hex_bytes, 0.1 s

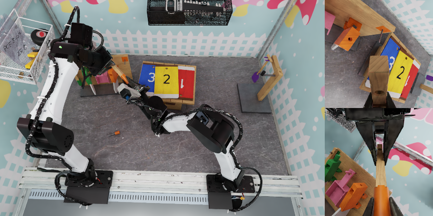R -149 664 500, -62 -25 75, 72 -57 40, 18. L -209 623 550, 35 79 51, 72 -57 40, 14. Camera 922, 0 87 48, 100 0 0

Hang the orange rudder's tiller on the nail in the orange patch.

8008008008008008009D9800800800800800800FFF
